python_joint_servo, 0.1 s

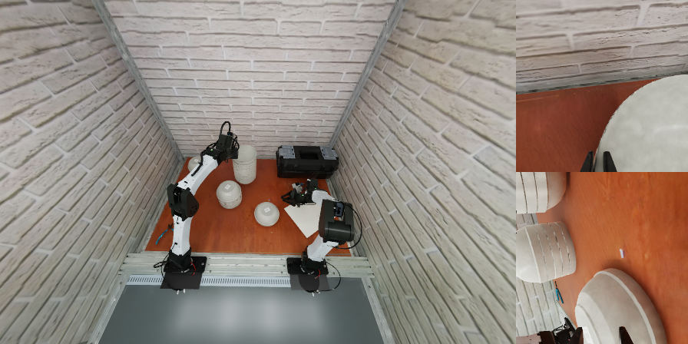R joints -8 97 54 -30 -57 19, 336 -211 88, 27 81 -53, -17 -50 -85, 23. L joints -22 124 126 -39 -11 -11, 568 104 254, 79 -13 -61, -13 -99 4, 6. Camera -112 -50 877, 64 0 -77, 1 -100 1
right.servo_j([-0.134, 1.700, 0.936, -0.521, -0.990, 0.325])
right.gripper.move(0.023)
left.servo_j([-0.386, 2.167, 2.192, -0.683, -0.184, -0.187])
left.gripper.move(0.006)

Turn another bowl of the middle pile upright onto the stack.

right.servo_j([-0.123, 1.678, 0.895, -0.537, -0.982, 0.413])
right.gripper.move(0.024)
left.servo_j([-0.381, 2.151, 2.138, -0.700, -0.170, -0.170])
left.gripper.move(0.000)
